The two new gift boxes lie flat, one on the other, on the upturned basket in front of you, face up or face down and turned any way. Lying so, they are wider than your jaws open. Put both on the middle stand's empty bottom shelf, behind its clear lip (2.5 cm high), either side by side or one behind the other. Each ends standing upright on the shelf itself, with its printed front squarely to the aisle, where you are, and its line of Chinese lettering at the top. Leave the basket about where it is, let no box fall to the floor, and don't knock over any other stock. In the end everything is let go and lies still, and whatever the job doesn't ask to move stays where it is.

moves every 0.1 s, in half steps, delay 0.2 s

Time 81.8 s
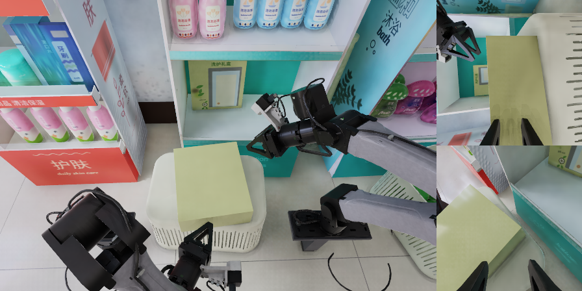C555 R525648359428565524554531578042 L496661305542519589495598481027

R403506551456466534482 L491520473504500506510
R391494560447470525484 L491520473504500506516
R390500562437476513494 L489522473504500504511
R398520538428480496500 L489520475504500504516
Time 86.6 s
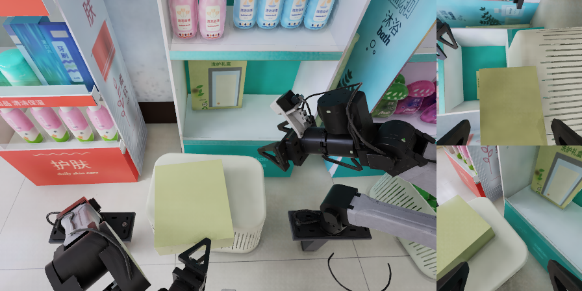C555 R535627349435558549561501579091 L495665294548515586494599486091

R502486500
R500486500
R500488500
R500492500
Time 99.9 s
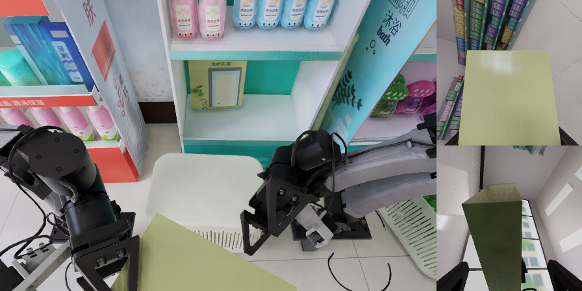C555 R518604281462483409528404506091 L477594259546516413462592497074

R487518485500500508500 L506464498491500483490
R483524481500502508500 L504464498491500483490
R479524483499504510500 L504464496491500483490
R481512483499504510500 L502464496491502483490
R479506481500504506500 L504464496491500481490
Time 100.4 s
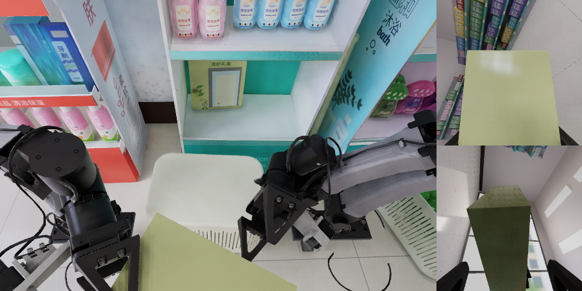C555 R517606278464482408530405506091 L477594259546516413462592497074

R481500481500504504500 L504464498491500481490
R481498485 L504464496491502481490
R477492481 L504464498491500481490
R474486471 L504464496491502481490
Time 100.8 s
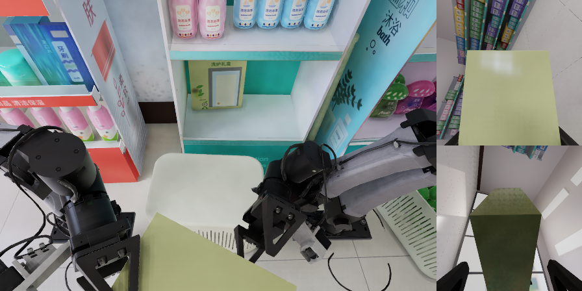C555 R516608274465481408532406507091 L477594259547516413462592497074

R472478462500504504500 L502464496491502481490
R468474460500506506500 L504464496491500481490
R466476460500506506500 L502464496491502481490
R464478460502506504500 L504464496491502481490
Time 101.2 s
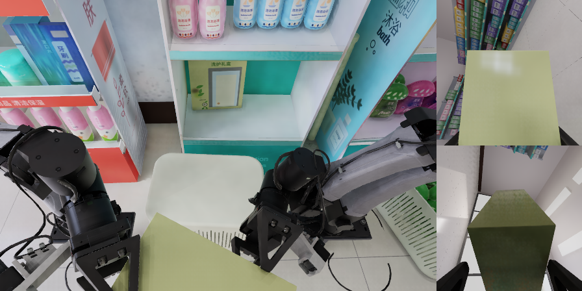C555 R514607268465482408531405507091 L477594259547516413462592497074

R467484472502506502500 L504464498491500481490
R467488476502506502500 L502464496491502481490
R469490478500506502500 L502464496491502481490
R473488476 L504464496491500481490
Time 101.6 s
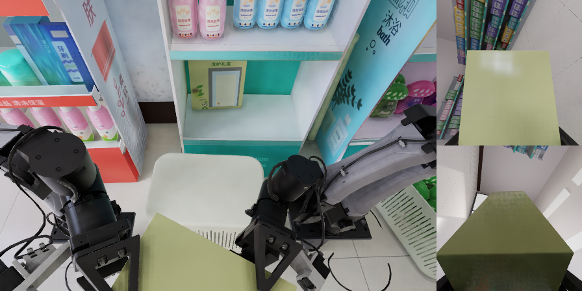C555 R512606263464482408532405506091 L477594259547516413462592497074

R475484479 L502462496491502481490
R481484487 L504458496491502481490
R481482487 L504458498491500481490
R483484485 L502458496491502481490
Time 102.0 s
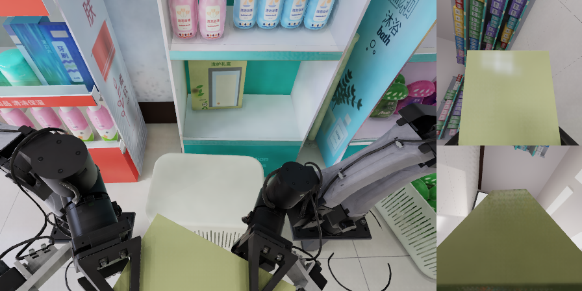C555 R510606260463482409531405506091 L478595259546517413461592497074

R481482481 L502458496491502481490
R483482481 L504458496491500481490
R485484487500500504473 L502458496491502481490
R486484491500500504473 L504458496491500481490
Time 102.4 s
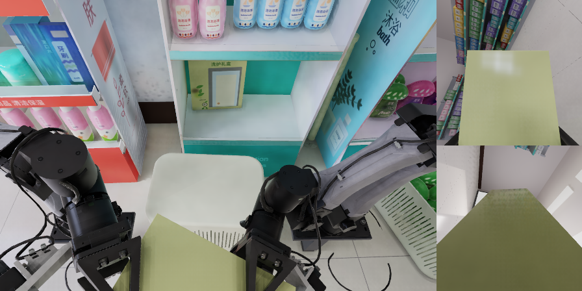C555 R509606258463482409531405506091 L477595259546517413461592497074

R488486495500500504485 L506458498491500481490
R488486495500500504493 L504456496491500479490
R488486495500500504494 L506458498491500479490
R488486495500500504494 L504458498491500479490
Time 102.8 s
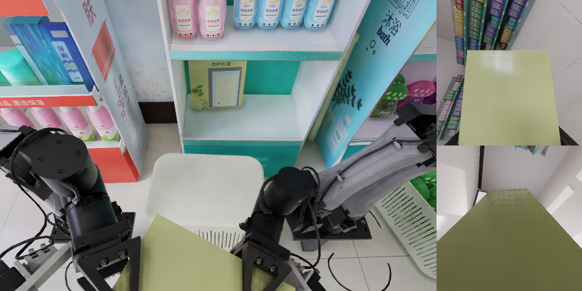C555 R508605257463482409531405506070 L477595259546517413461592497074

R490486497500500504494 L506458498491498481490
R492488500500502504460 L506458498491498481490
R494490502 L512460501491496481490
R496492500500500504460 L514460501491496481490
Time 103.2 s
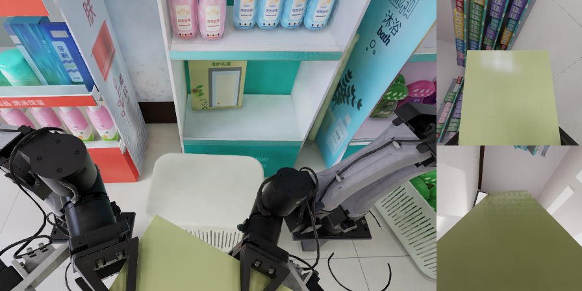C555 R508605256463482409531405506070 L477595259545516412461592498074

R496492502500502504460 L512460499491496481490
R498494502500502504460 L510462499491496483490
R498494502 L510462499491496483490
R498494502 L512462501491496483490
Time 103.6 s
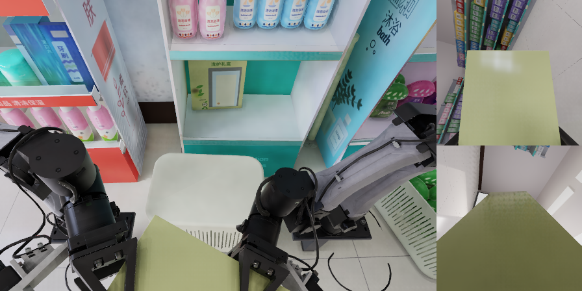C555 R508604256464483408531405506069 L476595258544516412462592498074

R498494502 L512462501491496483490
R498494502 L510462499491496483490
R498496502 L510462499491498483490
R498496504 L510462499491498483490
R498496504 L510462501491498483490
R498496504 L510462501491498483490
R498496504 L510462499491498483490
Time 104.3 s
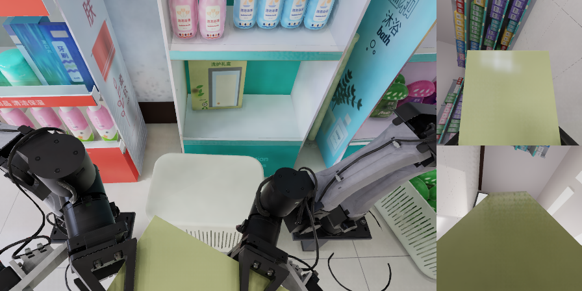C555 R508604256464483408531405506069 L476595258544516412462592498074

R500496502 L510462499491498483490
R500496502 L510462499491498483490
R498496504 L510462499491498483490
R498496502 L510462499491498483490
R500496502 L510462499491498483490
R500496502 L508462498491498483490
R498496504 L508462500491498483490
R498496504 L508462500491498481490
R498496502 L504484500496498492514
R498494502 L500506500500500500505
R498490502 L500508500500500500517
R498486504494500494490 L496532498504502508508
R496486504495500490490 L485536517505502512507
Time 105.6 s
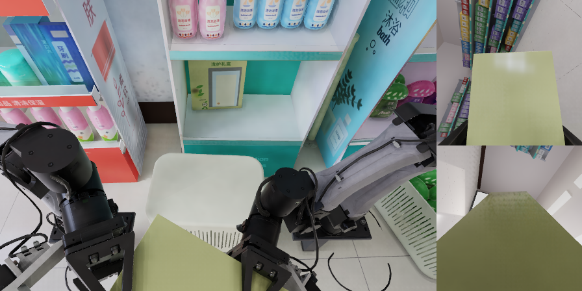C555 R508604256465483408536407504069 L477591258546512412466594495084

R496486504495500490490 L474538537505502514500
R498486502495500490490 L456534568507502514500
R502490498493496486490 L445536589509502517500
R515498487493486478490 L469554590504488534500
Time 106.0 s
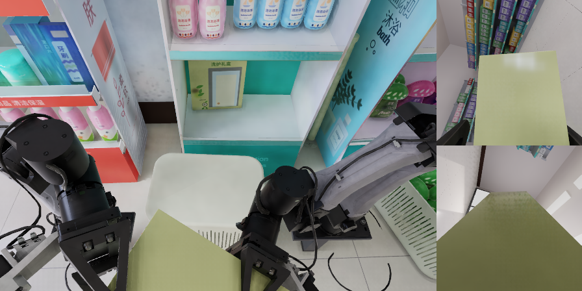C555 R506602258460481410540408502069 L475587263547507412471595493092

R527506477492474471490 L496568580497478552500
R543524476491464453490 L522584569486468569500
R557538481487454439490 L538590572478456581500
R568554496482450421490 L546594579469446586500
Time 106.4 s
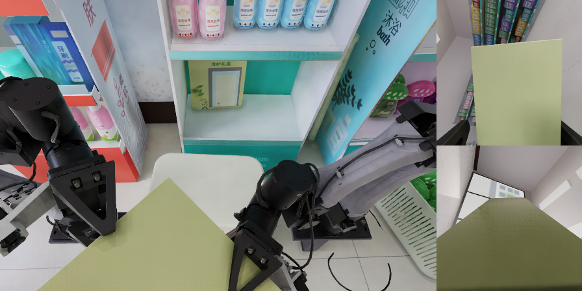C555 R502599261453477415542409501069 L473584277556507418473596489092

R580574506479446407490 L551594589463436586500
R589600517476444391490 L552598603459428586500
R591622523475440374490 L548600609455424586500
R582638543471446364490 L536598610449424581500
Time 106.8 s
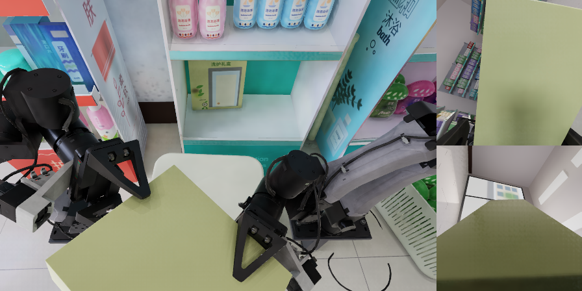C555 R505596267453472416533407512069 L477588288572513431457585471092

R571652560468452354490 L526594606444426575500
R554658579464466352490 L514588603438424569500
R537666592460478348490 L504592606426416568500
R525666600452490353490 L494600606416410565500
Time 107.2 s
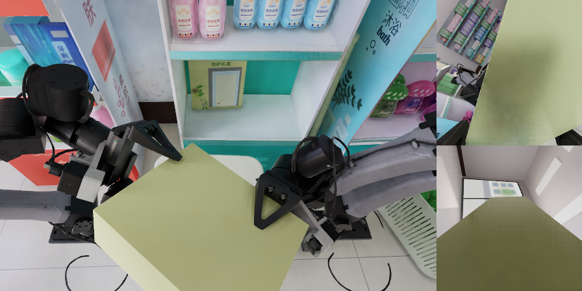C555 R514596283450468420523406524069 L482595304588523457456573448092

R514668607444498355490 L488608608404402563500
R505670618431508362490 L478618609391394558500
R499670636419518369490 L472630615379382553500
R496660654400530382460 L459644630369368551500
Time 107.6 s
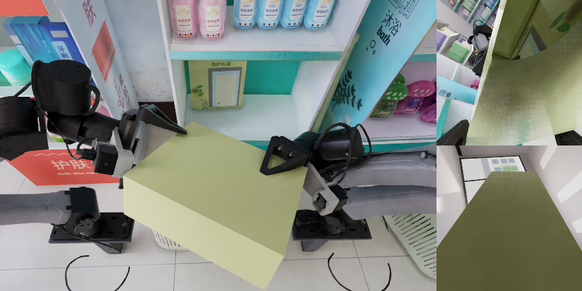C555 R518597302432472433514404526072 L483598317594529482466571438092

R499650664389536398460 L448656643363354545500
R501642658386534418460 L432668650360344540500
R504630648385530434460 L413678657368340537500
R505608624396522452490 L396676640386348530500
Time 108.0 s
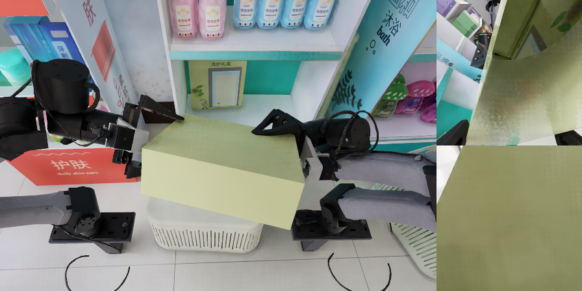C555 R518605328410481460503408538078 L482600326595532501483554418092

R505578598412516469490 L397668592409382521500
R497564584421508478460 L412648537429420514500
R493546586431508484460 L421636510441444511500
R487532587439508489460 L434634494447458513500
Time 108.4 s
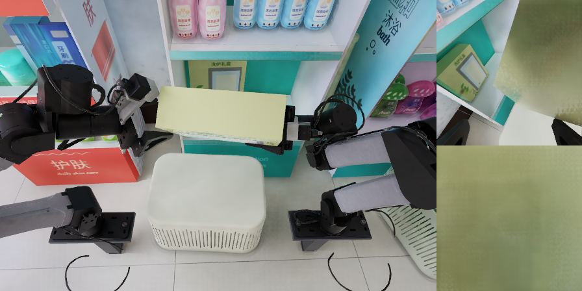C555 R519619352402487488501430572075 L470610347576542550547518414092

R487516587446508493460 L449652485445472521500
R485510587450508497490 L467662474444488529500
R483512587450506497490 L478668469444498533500
R481512583450504497490 L484662463448504533500
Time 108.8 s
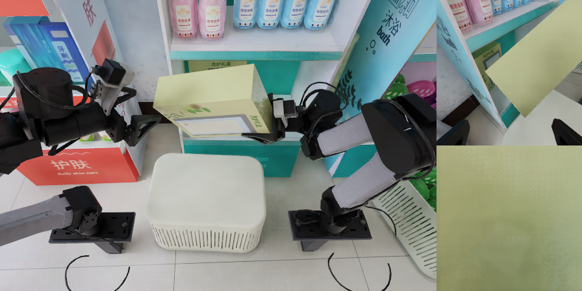C555 R517627366400493496499458591073 L463606352568533566568507427092

R482512575450498497490 L488662459448506535500
R480502579452498497460 L490660457448508535500
R481494591456502500460 L490660457450508535500
R480480601472508500460 L488652457452508535500
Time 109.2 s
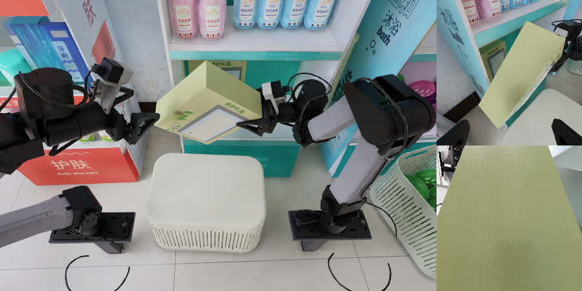C555 R514634378400497495495489599069 L462608353565534568571504430092

R482472605486512503490 L484634459458508534500
R482476609494518506490 L482610461464508530500
R482488617496526506490 L482586467471506526500
R482502611494534504490 L481566473477504523500
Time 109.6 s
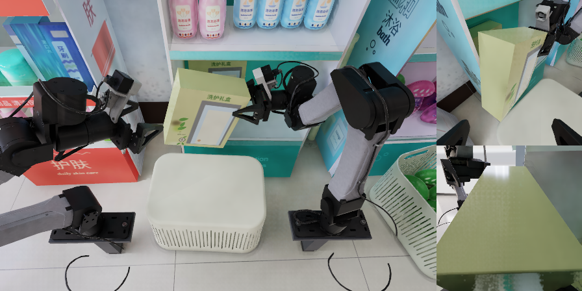C555 R511633385401498483483498599069 L462618351564545563570501428092

R484510607492542504490 L481552479483504519500
R491504600492548504490 L483544483485502517500
R495500598492550506490 L485534487489500513500
R497492596492552506490 L488524491493500512500
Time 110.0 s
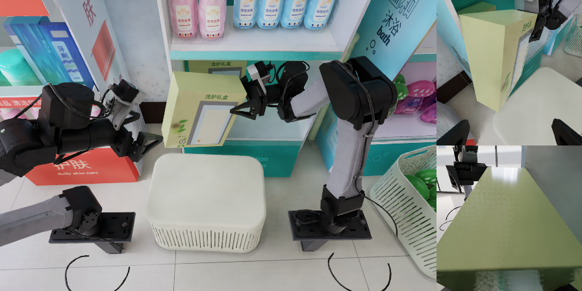C555 R509635388403498475476498597069 L461622349563551558568499427092

R497490596492552506490 L490514497496500508500
R497488594492552506490 L494506502
R497486594492552506490 L498502502
R497486594492552506490 L500498504
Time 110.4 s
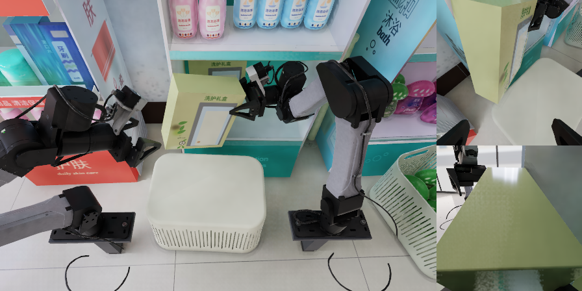C555 R508637388403498475475499597069 L460626347561557555568499427092

R499486594492552506490 L500496504
R497486594492552506490 L500494504
R499486594492552506490 L502494502
R497486594492552506490 L502494502
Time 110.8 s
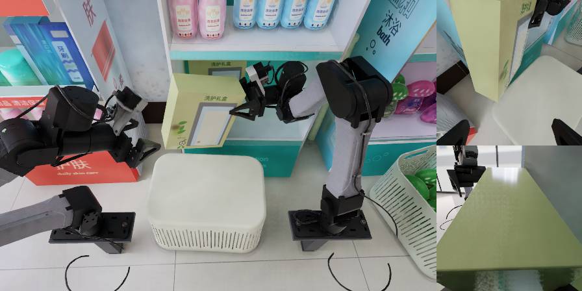C555 R508637388403498475475499597069 L459626347560558555568499427092

R499486594492552506490 L502494500
R497486594492552506490 L502494500
R497486594492552506490 L502494500
R499486594492552506490 L502494500
R500500500500500500490 L500500500500500500500
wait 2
R500500504
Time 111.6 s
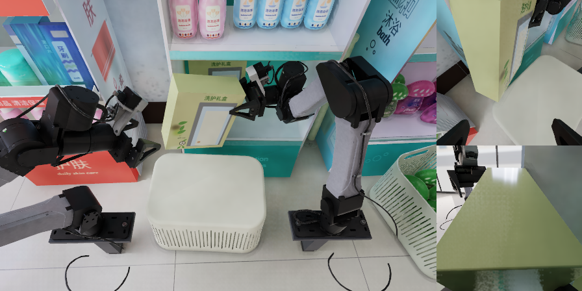C555 R508637388403498475475499597069 L459626347560558555568500426092

R500500504
R500500506
R500500506
R500500506
R500500506
R506494492498506500490
R511488479498508500490
R518484465498510500490
R523476453498512500490
R527472437498510500490
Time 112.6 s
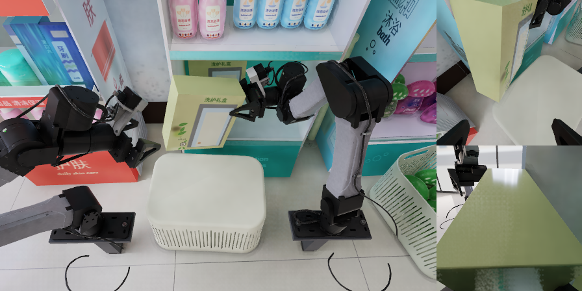C555 R509637387403498476476498597069 L459626347560558555568500426092

R526468423502506500490
R525466411506502500490
R524466399510496503490
R524468395512492503490
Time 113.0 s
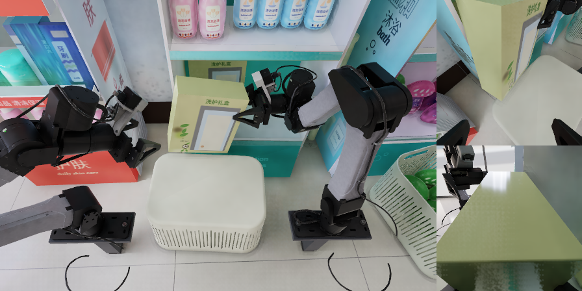C555 R512636381401499489489505599069 L459626347560558555568500426092

R522472391514488503490
R516476399512484495490
R509484402511482487490
R507494406507480478490
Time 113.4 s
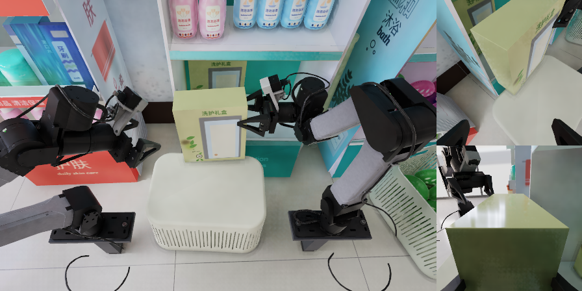C555 R515632374400500496496503600069 L459626347560558555568500426092

R503504408501478474490
R501512406496478470490
R504520398490478469490
R505524404485478477490
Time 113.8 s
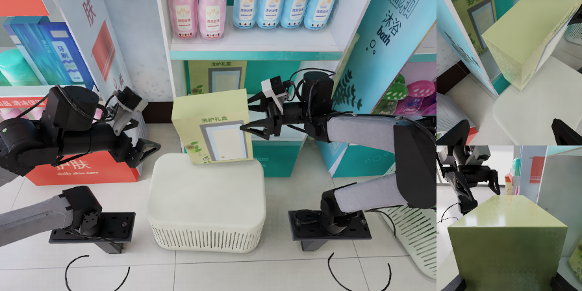C555 R517628368401511500500495600069 L459626347560558555568500426092

R505532404481476483490
R503536406475474489490
R501536408472474490490
R499540412470474494490
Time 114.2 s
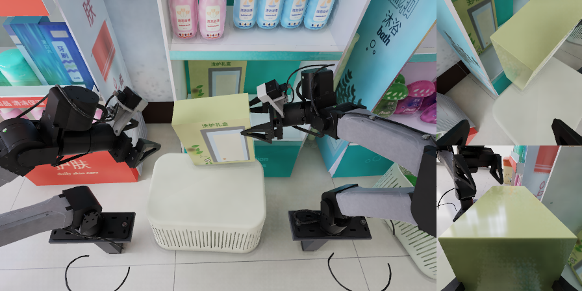C555 R517628363403524504501488599069 L459626347560558555568500426092

R499544416466474498490
R499550416464474500490
R499550418464474500490
R499558418464472500490
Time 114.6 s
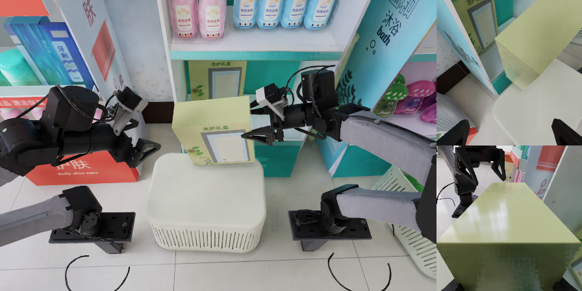C555 R518628362404527506501485599069 L459626347560558555568500426092

R499564418462472500490
R498566420462472500490
R498564420462472500490
R498562420460474498490
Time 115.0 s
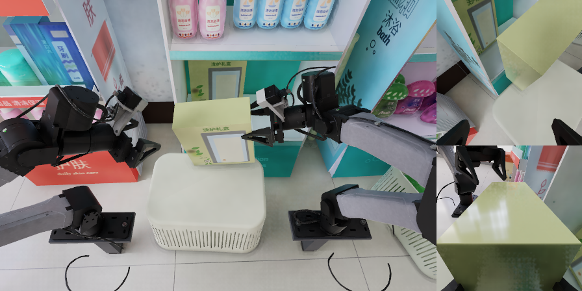C555 R518629361404527506501484599069 L459626347560558555568500426092

R498560422460474498490
R498560422460474498490
R498560422460474498490
R498560422460474498490
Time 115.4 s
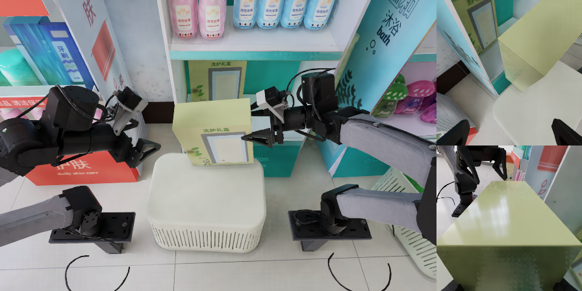C555 R518629361404526506501483599069 L459626347560558555568500426092

R500554426460476498490
R502548430460478498490
R504542434462478498490
R503536438462480498490
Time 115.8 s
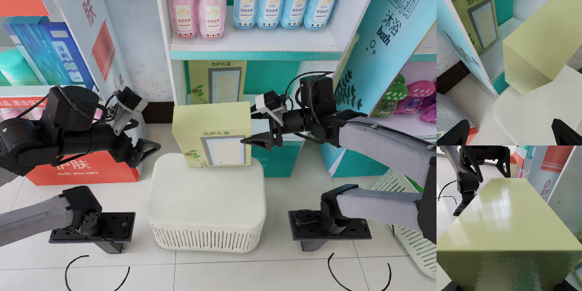C555 R517631360403526504499483598069 L459626347560558555568500426092

R503524444466480498490
R503512452472482500490
R502502460478484503490
R504500466480488503490
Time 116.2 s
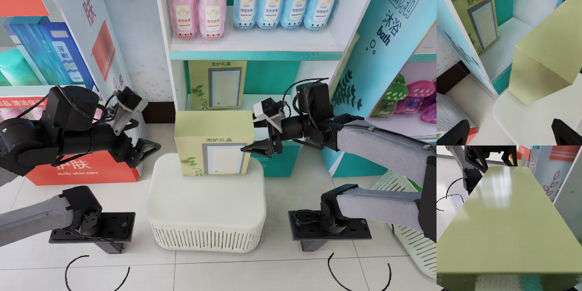C555 R517636356404528499495490599069 L459626347560558555568500426092

R504500470480490503490
R504502472480490503490
R503502476482492501490
R503502478482492501490
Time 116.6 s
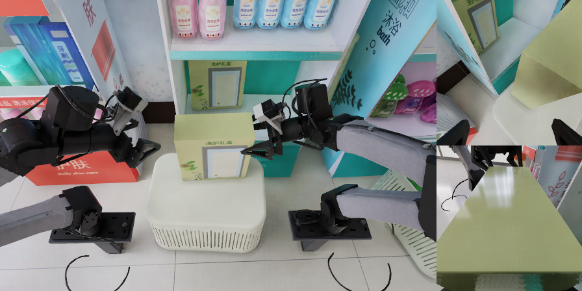C555 R517636355404528496493491599069 L459626347560558555568500426092

R503500480486494501490
R503500486488496501490
R502498492492498502490
R502500496494500500490
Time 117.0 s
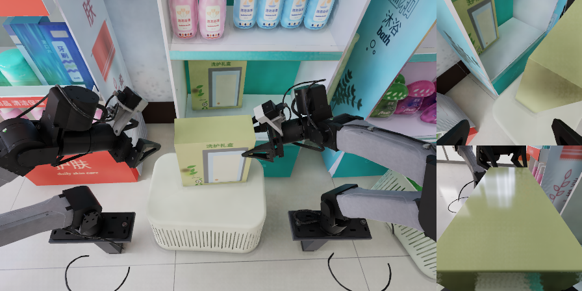C555 R517636352404527492490496599069 L459626347560558555568500426092

hold
hold
hold
hold
